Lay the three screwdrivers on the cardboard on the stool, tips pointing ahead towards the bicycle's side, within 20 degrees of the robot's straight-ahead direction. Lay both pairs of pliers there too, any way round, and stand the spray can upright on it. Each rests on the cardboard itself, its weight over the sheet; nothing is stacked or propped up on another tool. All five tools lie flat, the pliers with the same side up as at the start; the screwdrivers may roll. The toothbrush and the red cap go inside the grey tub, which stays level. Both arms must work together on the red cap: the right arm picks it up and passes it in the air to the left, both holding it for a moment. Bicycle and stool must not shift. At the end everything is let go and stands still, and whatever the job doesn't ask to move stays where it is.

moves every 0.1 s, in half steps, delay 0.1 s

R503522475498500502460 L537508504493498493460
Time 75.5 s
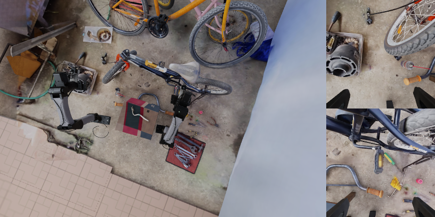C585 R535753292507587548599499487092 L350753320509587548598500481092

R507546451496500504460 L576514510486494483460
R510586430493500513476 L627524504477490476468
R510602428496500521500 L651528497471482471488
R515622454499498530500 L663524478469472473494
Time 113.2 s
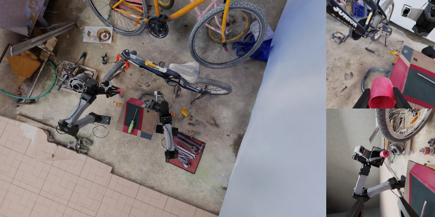C585 R468755287415521549521598495050 L410767308593534512524465409032

R629542503487546419500 L359560496443456563490
R638554488476538416500 L348568487441458569490
R643564480464532415500 L339574480438460571490
R645578461449526421500 L326570475436466574490
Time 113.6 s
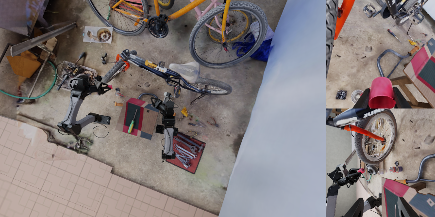C585 R488758289443551565552583480050 L388772315573563526558462428032

R643586446437522427500 L319562470438470571490
R639588426427520442500 L317552470439476565490
R633586414422520452500 L319546466440480557490
R622588408420522473500 L324542472445484547490
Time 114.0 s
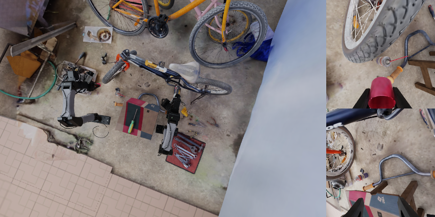C585 R511772284472584547566552446050 L359778322543588522582473450032

R610592407418526487500 L328538475450486538490
R596610421429530510500 L333536479457488527490
R581628432439534527500 L337532482464488518490
R560650457466532540500 L343532482471490507490
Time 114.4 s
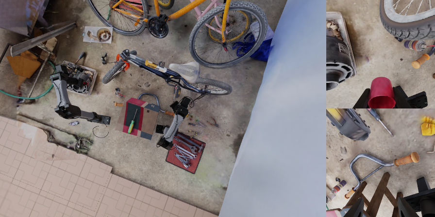C585 R528790274477595518551528419050 L329784327523597512592483465032

R547656487495528543500 L349530481478492500490
R541650528536514534500 L353532480487492491490
R543640560567504525500 L357532482496494484490
R543614580589488506500 L361532482508496479490
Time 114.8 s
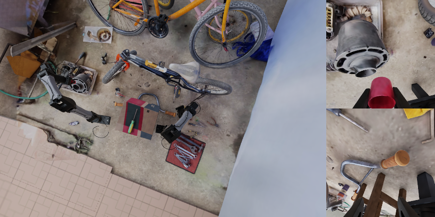C585 R535817269459589521531535411050 L299790330517598514596487474032

R546588589599478489500 L369532485517498474490
R547558591601466470500 L390528488529500471490
R548540587598462461500 L407522494537502470490
R545528579591456451500 L433516494539502471490
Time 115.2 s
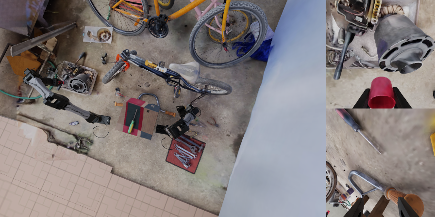C585 R539832278460577550542564436050 L271796330518594528597488478032

R541524574584454446500 L449510498539504473490
R536522568576452441500 L473506497531504474490
R532520565571450438500 L484504502528504479490
R527522563563448434500 L508502499520504478490
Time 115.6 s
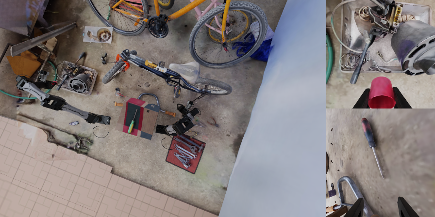C585 R545839287465567566569566469050 L258798330520588543597490476032

R523524564559446431500 L524500499512504479490
R513526563551446434500 L526498499508504479490
R509528561545448437500 L526500497506502481490
R508522555538456443500 L528504495504502479490
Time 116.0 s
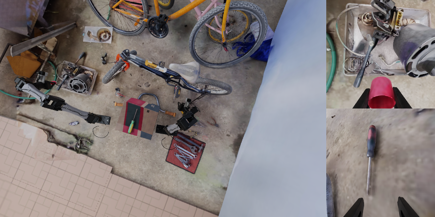C585 R547845294469563571590544500050 L257797330520586546596491474032

R512518553534462448500 L531506492501500478490
R513510547527470457500 L529508491500500478490
R515508541522476465500 L525508489498500482490
R514504531515484476500 L519506490496500486490
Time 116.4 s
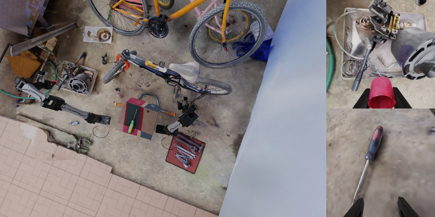C585 R547849299470561573595524519050 L259798330526584548595486474032

R512502521512490485500 L511500493497500492490
R510502515507492491500 L507498495
R505502511505494493500
R503502510504494496500 L498496500
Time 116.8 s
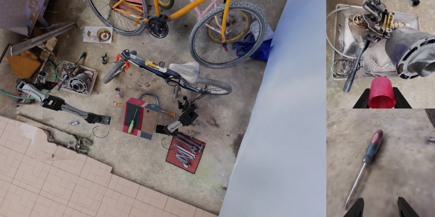C585 R548849301471561574596518522050 L261798329530583546595481474032

R503502508504496498500 L496496500
R501502508 L496496500
R501500506 L496498500
R498498504
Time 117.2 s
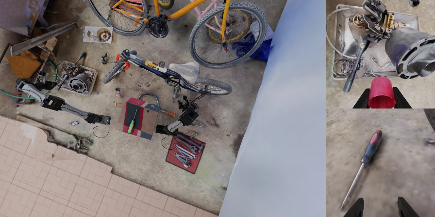C585 R549849302471561574596517523050 L261798329529583547595481474032

R498496502
hold
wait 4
R481506526 L498520500
R464514554 L500540500498500498490
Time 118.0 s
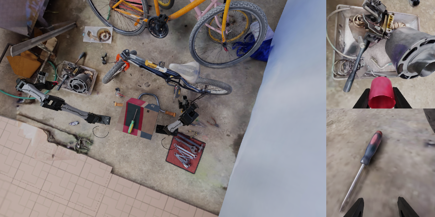C585 R548849303471560575596515525050 L261798329529583547595481474032

R454522570 L498570500
R464522575498508498500 L494584503
R488516568498514496500 L491594507500500504490
R501512562499518494500 L487590514501502508490
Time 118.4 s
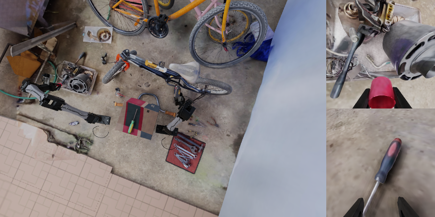C585 R536853313464559572593517532050 L264812328535583543593473475032

R510510549500518496500 L493586523497504512490
R510512539498516496500 L505600526493506509490
R512510533498516496500 L517614526487510506490
R511508529498514496500 L523616530483510506490
